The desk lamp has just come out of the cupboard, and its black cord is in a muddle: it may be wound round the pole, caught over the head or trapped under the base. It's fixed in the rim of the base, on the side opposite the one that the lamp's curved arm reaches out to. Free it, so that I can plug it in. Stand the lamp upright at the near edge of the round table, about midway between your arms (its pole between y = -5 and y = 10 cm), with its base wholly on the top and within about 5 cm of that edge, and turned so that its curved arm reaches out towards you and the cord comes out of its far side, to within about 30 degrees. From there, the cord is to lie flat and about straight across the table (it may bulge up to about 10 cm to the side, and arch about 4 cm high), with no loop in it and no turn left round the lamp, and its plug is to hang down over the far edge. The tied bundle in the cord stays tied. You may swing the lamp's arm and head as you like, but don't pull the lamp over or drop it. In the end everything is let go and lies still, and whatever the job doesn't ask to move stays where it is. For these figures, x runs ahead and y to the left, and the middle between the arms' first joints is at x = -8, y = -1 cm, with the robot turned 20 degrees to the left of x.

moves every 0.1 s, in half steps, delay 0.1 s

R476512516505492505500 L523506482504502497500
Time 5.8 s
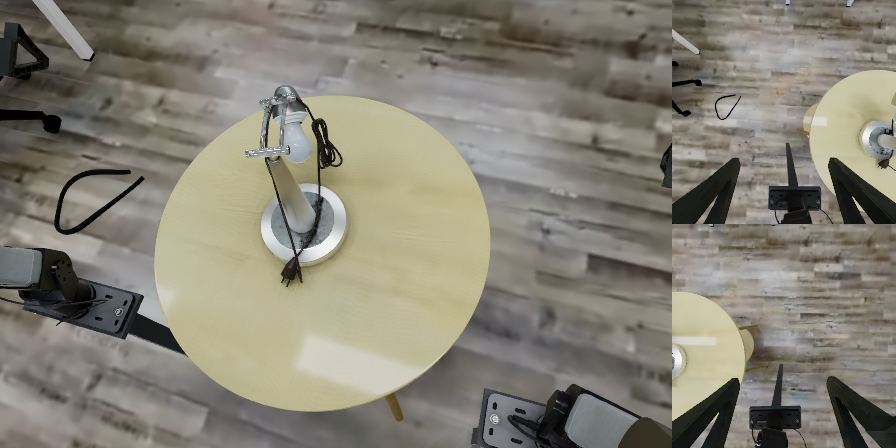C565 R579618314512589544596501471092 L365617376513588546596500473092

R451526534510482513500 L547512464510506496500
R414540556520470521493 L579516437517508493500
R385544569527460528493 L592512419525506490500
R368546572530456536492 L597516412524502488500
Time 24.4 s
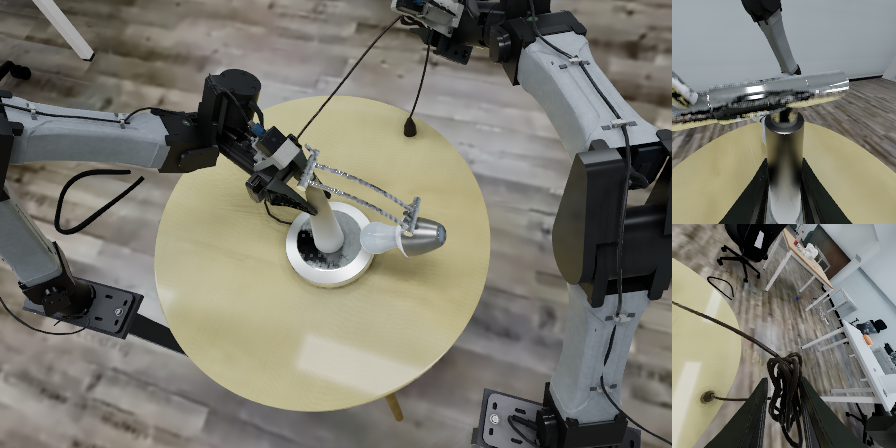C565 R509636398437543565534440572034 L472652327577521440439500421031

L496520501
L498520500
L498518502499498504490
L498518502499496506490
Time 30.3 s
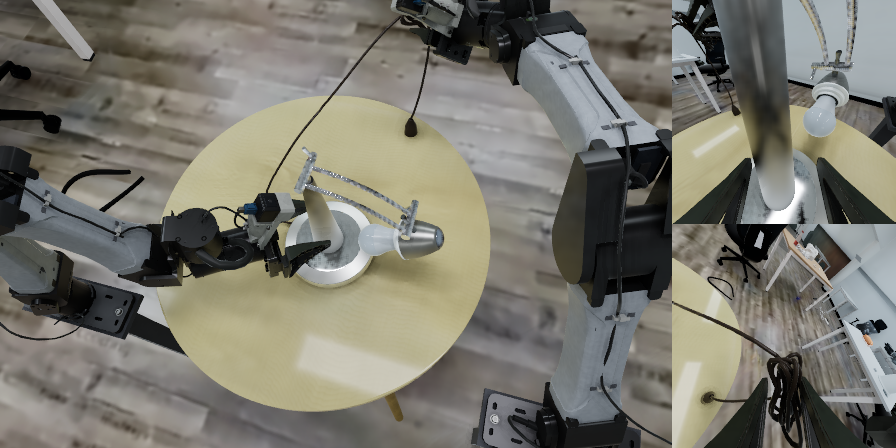C565 R509637398437543565534440572034 L470666327590521539539502408068

L506502536499432494500
L501502530499448496500
L496500525499466494500
L495500519499478496500
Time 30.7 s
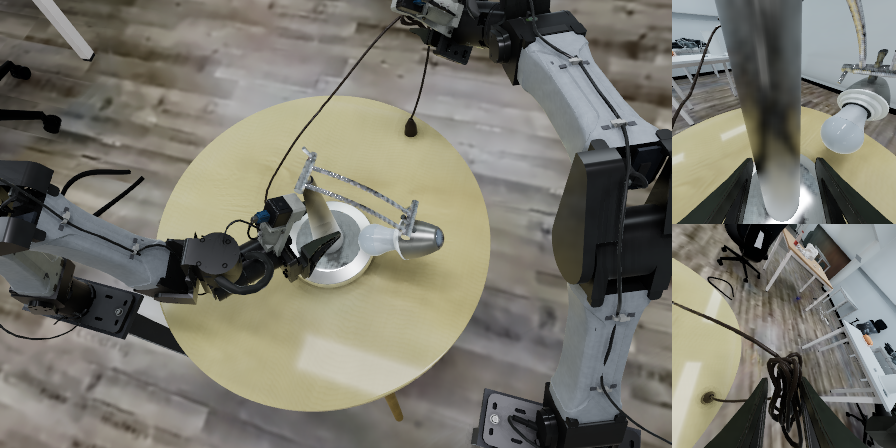C565 R509637398437543565534440572034 L471665330579519559560502420065

L500502510500486498500
L503502506500490498500
L507504503500492498500
L504504501
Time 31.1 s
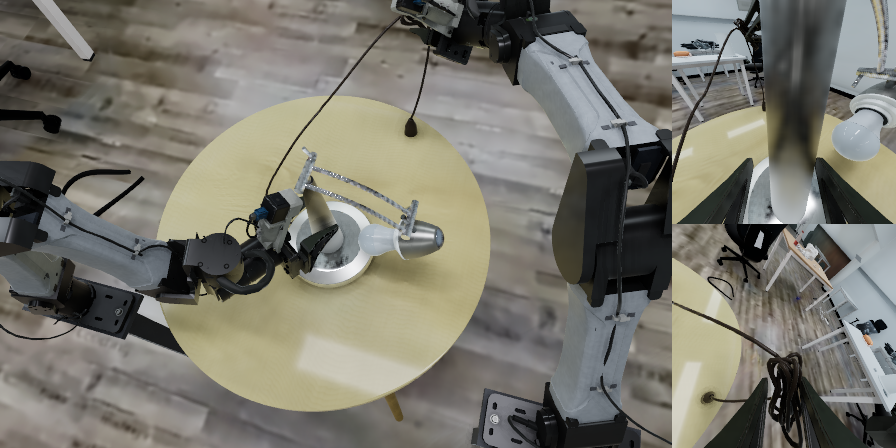C565 R509637398437543565534440572034 L470665331576519563563502423065

hold
hold
hold
hold
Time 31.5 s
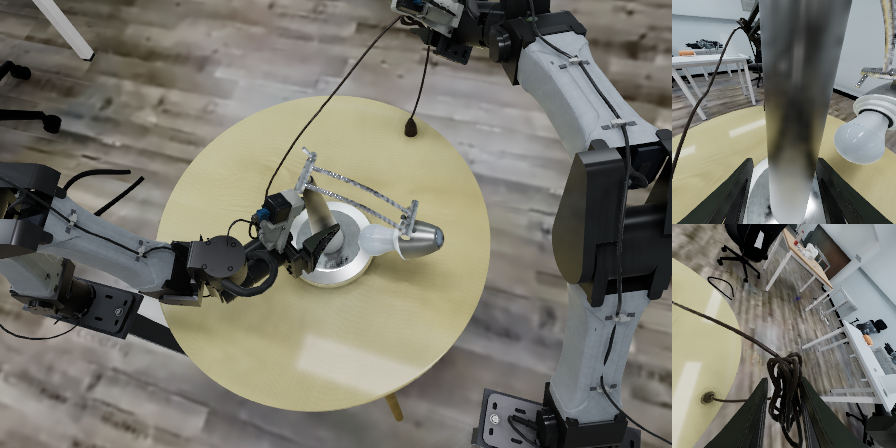C565 R509637398437543565534440572034 L470666331575518564565501424065

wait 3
L505500495500502500492
L509500491500502500492
L507500491500500500463
L503500495500500500466
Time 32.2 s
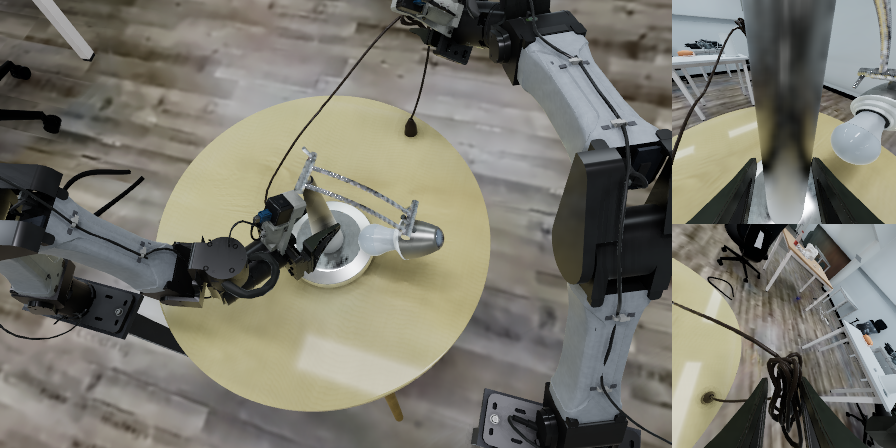C565 R509637398437543565534440572034 L471666330575518564565501424039

L502502498498500500485
L502502498498502500485
L502502498498502500485
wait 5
R509490507 L500484498
R519480515 L500468498
R528476524502502500490 L500456498500510498490
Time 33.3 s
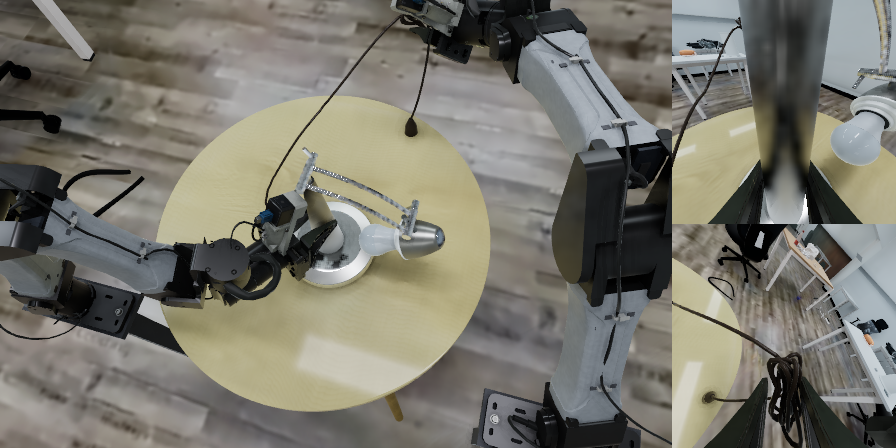C565 R509635398437543565534441573034 L471666330574520564565501424039

R535478527504504497490 L499446496503518495490
R539486528505506495490 L501442496505532493490
R539488530505508493490 L501438492505542491490
R541490532507510491490 L502436488507550491490
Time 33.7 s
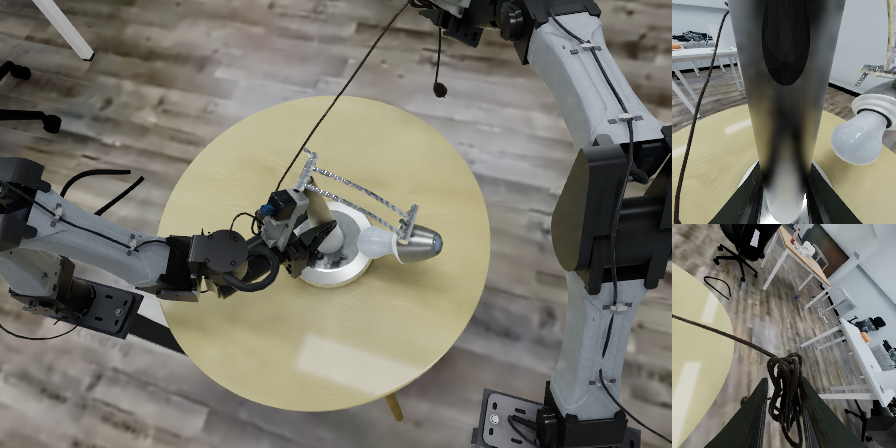C565 R513632403439543566536440572034 L471666330580525555557501418039

R546490533508512489490 L504432485506556487490
R550494535508516487490 L505432481506560485490
R552498534506516487490 L506430475503564483490
R550506535506516485490 L507428467503566481490
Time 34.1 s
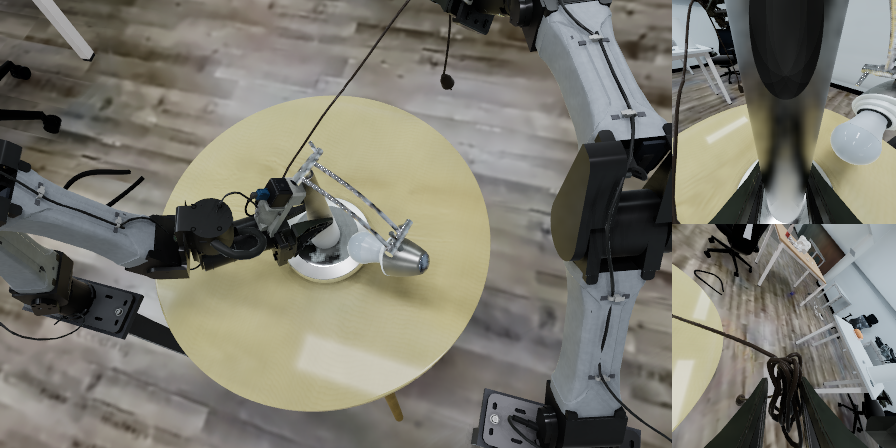C565 R518630407443543570537438569034 L471665333589528536537502407039

R548512533506516485490 L505426457503570479490
R543524530503514483490 L500426451503570479490
R539532526501512484490 L499424443501572478490
R532540523501510484490 L496422436501574478490
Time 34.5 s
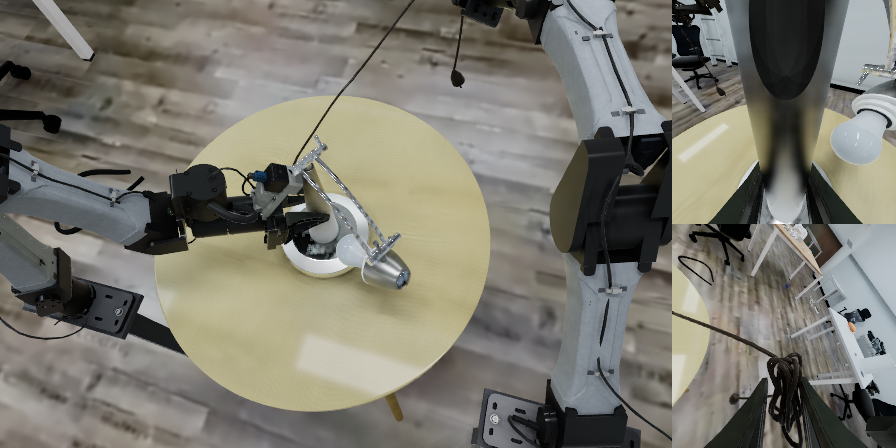C565 R523632411449545573538435566034 L471665333595529513513500401039

R528548522499508484490 L493420432498576476490
R517560518498506484490 L488420421496578476490
R509572517498504484490 L484420409496578476490
R496584513496502486490 L476420399496576476490
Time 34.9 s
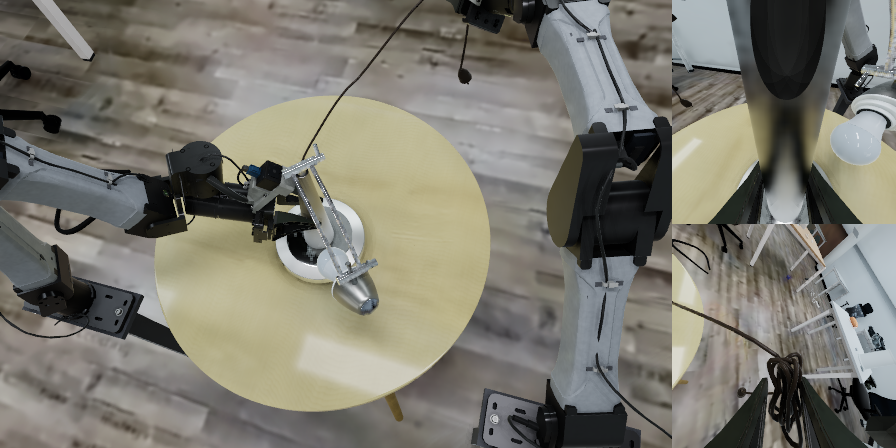C565 R525638414453548574536434566034 L469665329595529486486498401039

R485602506490500487490 L467420392496574476490
R486602500486500488490 L469422406496562476490
R475610498484496488490 L463422409496558476490
R467608495486494490490 L459424409496556476490
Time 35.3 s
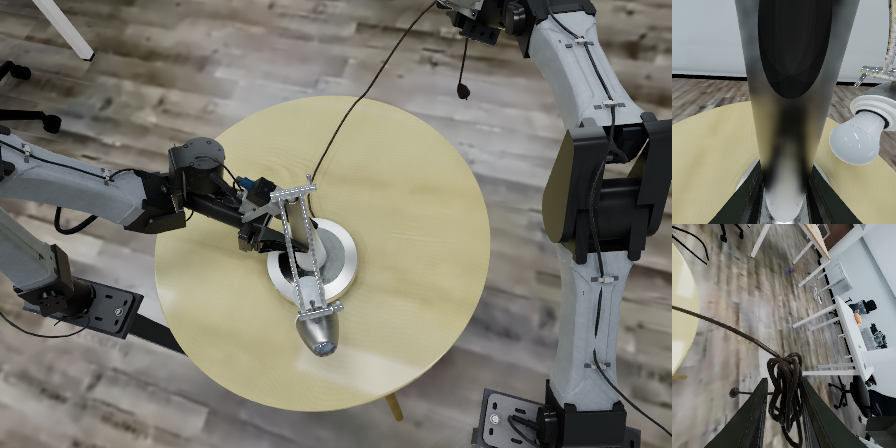C565 R524649415455552573534435568034 L465665318588528463462495408039

R467602495488494490490 L458424412496552476490
R464610491486490490490 L453428408496554476490
R464614491486488490490 L449430405496554476490
R464612491488488490490 L449432409496552474490
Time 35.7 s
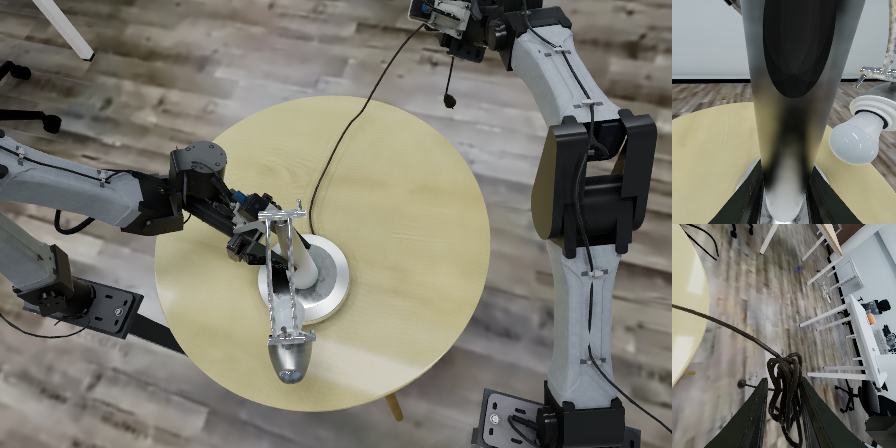C565 R520661415454557568530438572034 L461665310581528448448494415039

R460610490488484490490 L449436411496550474490
R456608489490480489490 L448438415494548477490
R456600489492478489490 L449440419495546479490
R462568492497480492490 L453440433493540479490
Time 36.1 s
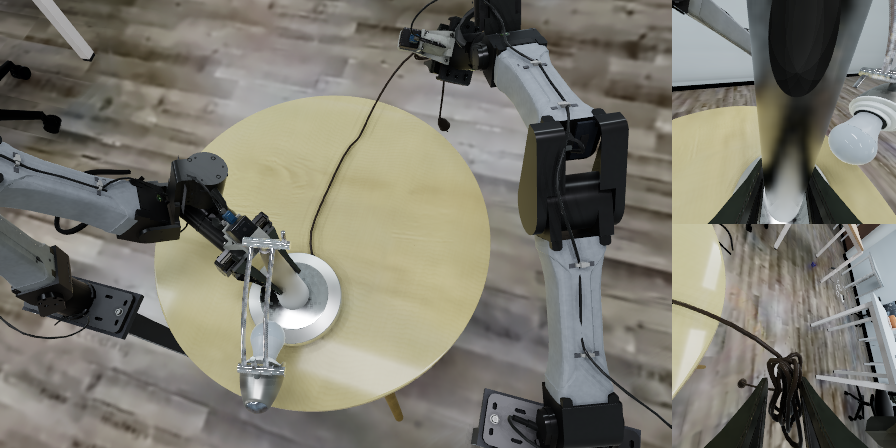C565 R516678414453563561523442578034 L457665301573527437436495423039

R462548492499480494490 L456442438493536479490
R465534493501480496490 L459444444493532481490
R465536493501482496490 L461446445493532481490
R466542491499482496490 L461446447491532481490
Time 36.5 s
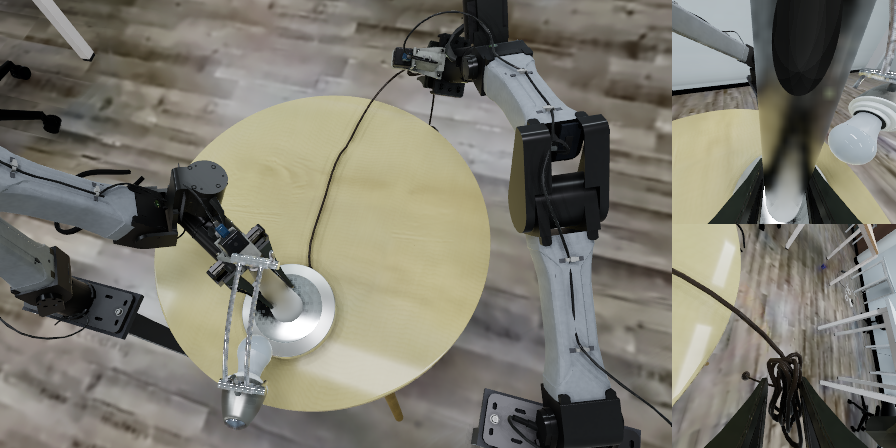C565 R513684414450565558517442580034 L455665296569526432431495428039

R468540489497484496490 L462446451491530483490
R472532490498486498490 L463448455491528483490
R472526490500486498490 L465448459491528483490
R472524492500486498490 L465448459491526483490
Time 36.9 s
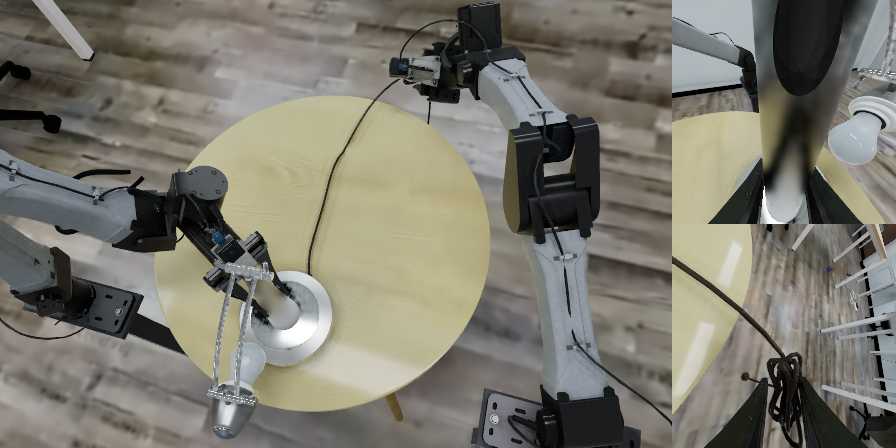C565 R511689414449566555513443581034 L454665294566526430428496431039

R472526490498486498490 L465448459492526485490
R472528490498488498490 L465450459492526485490
R476524490500490498490 L465450461492526485490
R478518489500490498490 L468450465492524485490
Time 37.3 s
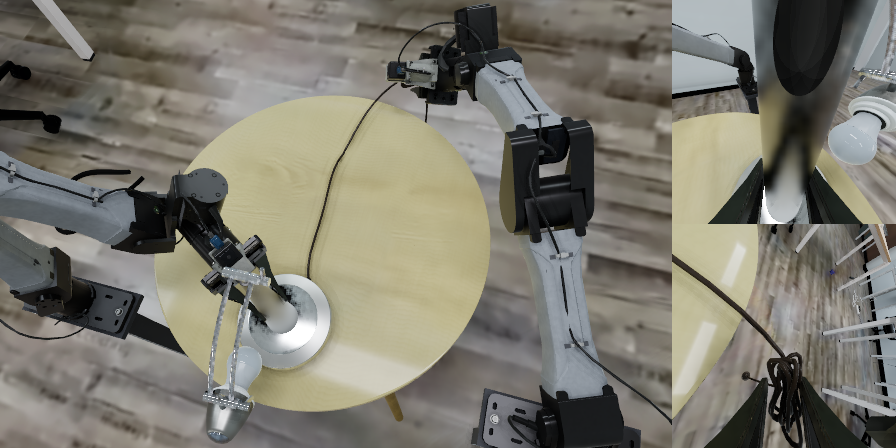C565 R510691414448567553511444582034 L453666292565526428427496432039

R480514491500492498490 L468450467492522485490
R480512491500492500490 L469450469490522485490
R480512491500492500490 L471450468490522485490
R480512491500492500490 L471450470490522485490
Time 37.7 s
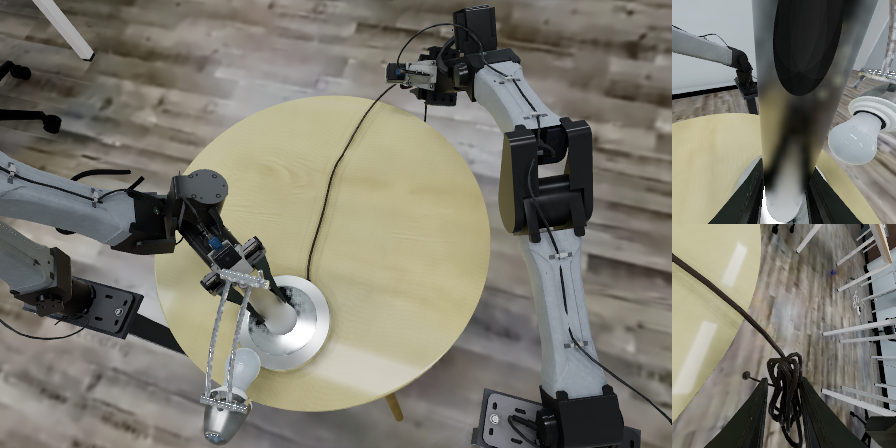C565 R509691414447567553510443582034 L452666292564525428426496433039

R485512492500494500490 L473450472490520485490
R491512495 L480452479492518485490
R497508496 L488454486494516485490
R504506499 L494458491498514484490
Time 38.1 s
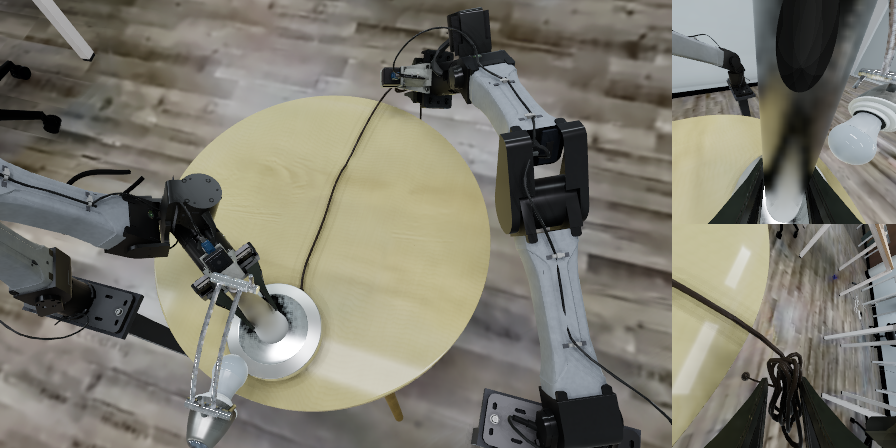C565 R507692413445567551507443582034 L449664289561522424423492437039

R506506499 L499466494502510486490
R506506499 L502476498502506488490
R508508499 L506486501503504491490
R508506499 L507492503501502494490
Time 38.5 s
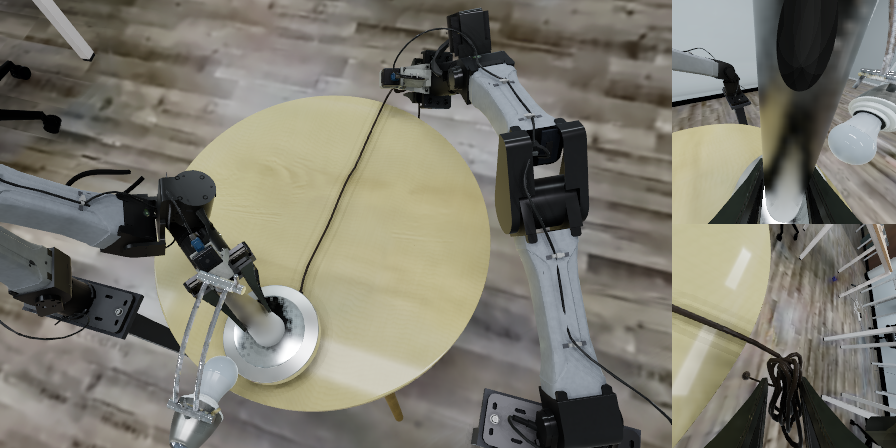C565 R506692412445566551507443582034 L448660288559519421420496440039

R506504501 L509492505
R504498501 L509494505
R505496503 L509496505
R503496504 L507500503
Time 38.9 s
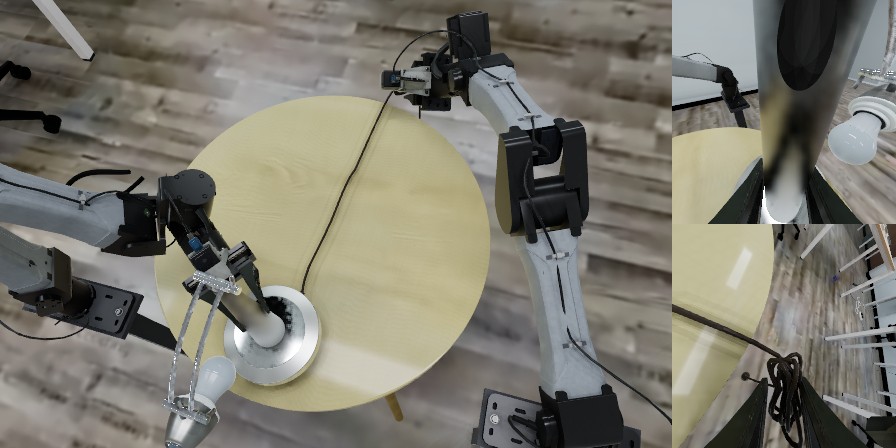C565 R507693412445567550507444582034 L448659287558518420419497441039

R503496504 L507502503
R502496502 L505504503
R502496502 L505504503
R500496502 L504506501
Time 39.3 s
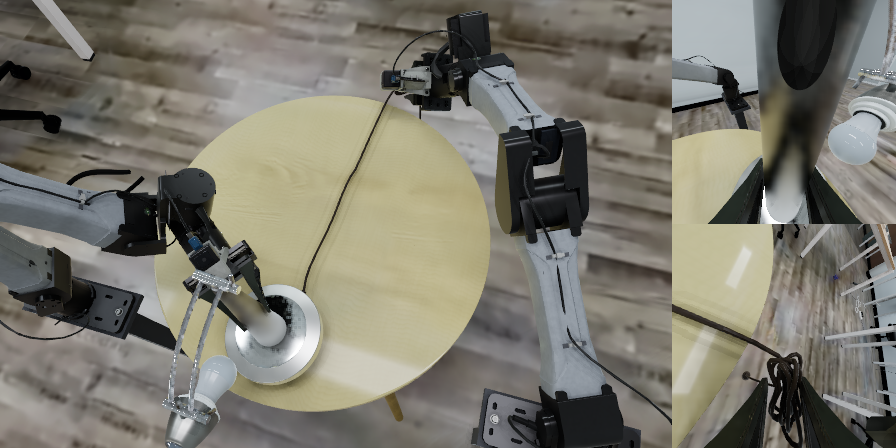C565 R507693412446567550507444582034 L448659287558517420419498441039

R500496502 L502506502
R500494502 L502506502
R500496500 L502508502
R498496500 L502506502
R498496500 L502506502
R500496500 L502506502
R500496500 L502504502
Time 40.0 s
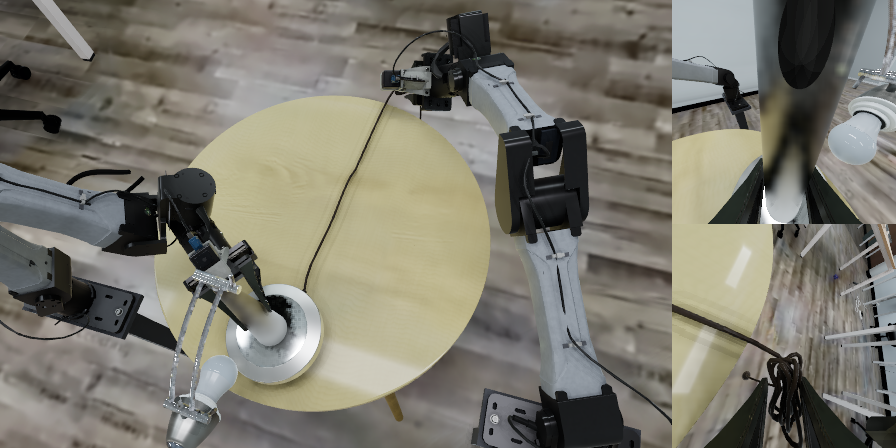C565 R507693412446567551507444582034 L449659288558518421420498441039

R498496500
R498496500
R500496500
R500496500
R500504500500496498490 L500512500502500502490
R498512500 L500522500
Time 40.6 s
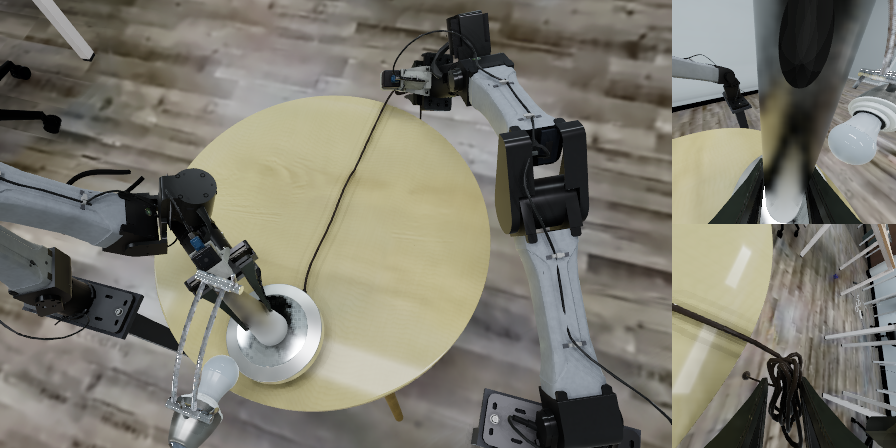C565 R507693412446567551507444582034 L449659288558518421420498440039

R498514500500494498490 L500526500505500503490
R498518500500492498490 L500528502
R498524498498492498490 L498522502
R495530497498490498490 L498522500504500499490
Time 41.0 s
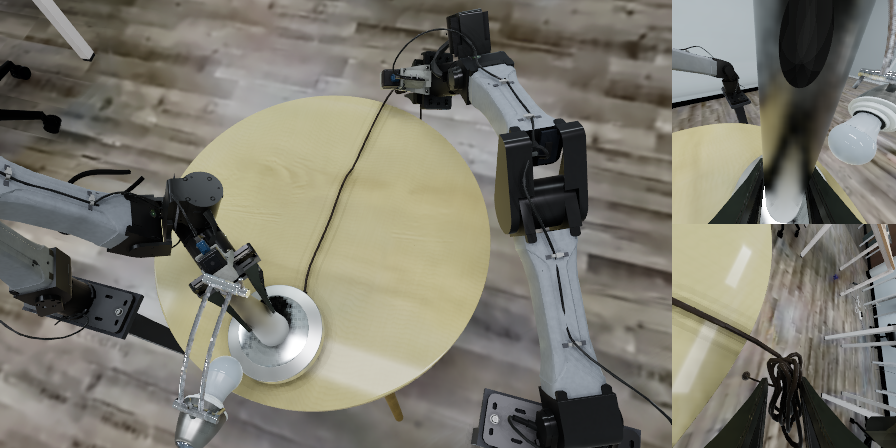C565 R507693413446567550506443582034 L449664288558520421420497440039

R495528495498490498490 L498516498
R495528495498490500490 L496516499504500499490
R495524495498490500490 L496520499
R493522495498492500490 L494518499
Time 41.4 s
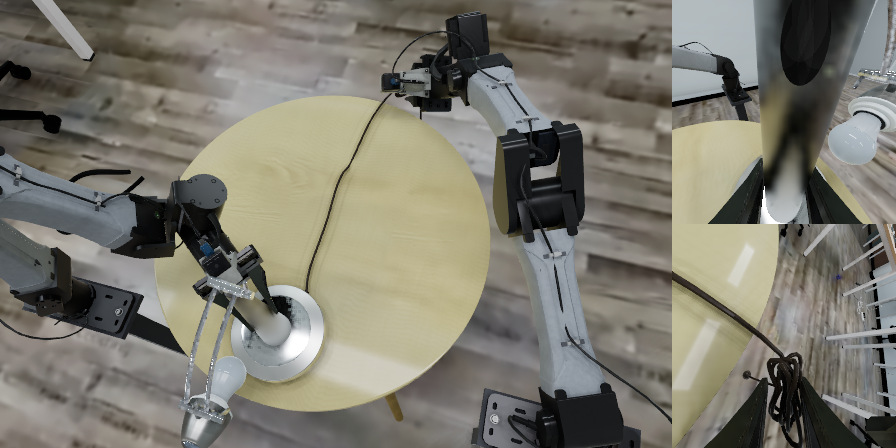C565 R507696413446568549504444583034 L450665288559521422420498440039

R495518495498492502490 L494518499
R493514495498492502490 L491516497
R493514495498492502490 L491516497
R495514495498492502490 L491516497
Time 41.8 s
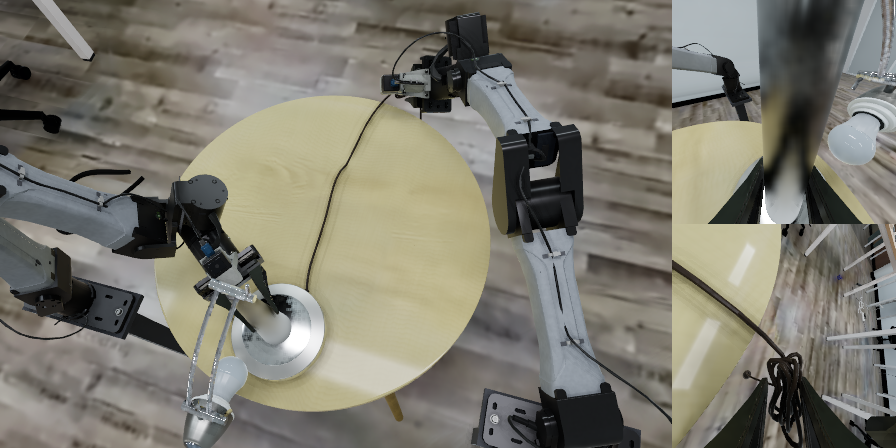C565 R507696413446569549504444583034 L450665288559521422420498440039

R495516495498494502490 L491516497
R495514495498494502490 L492516499
R497510496 L492516499
L494514499
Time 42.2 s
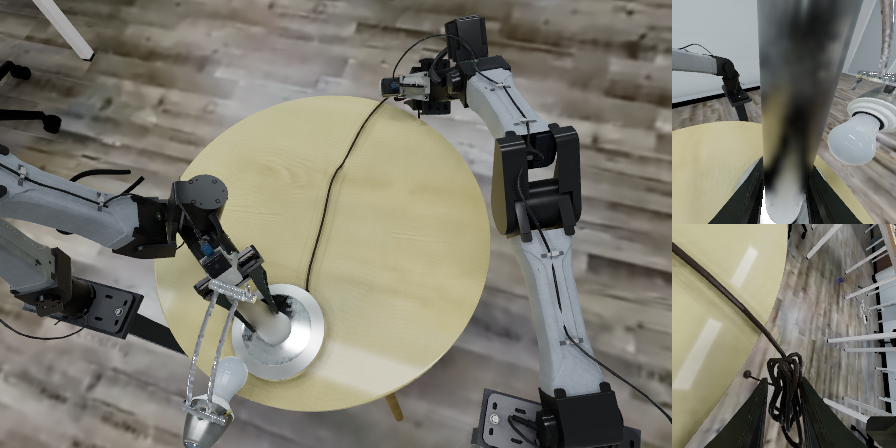C565 R506698412444569547502445583034 L450665288558521421420498440039

L492514499
R502496502 L494514499
R502496502 L494514499
R504498501 L494514499
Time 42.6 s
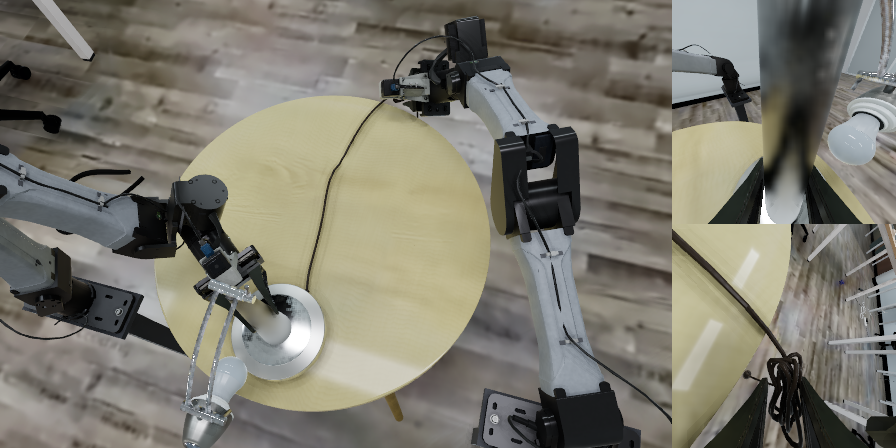C565 R506698412443568546501445583034 L450665288558520421420499440039

L494514499
L494514499
L494514499
L494514501
L496514501
L496514501
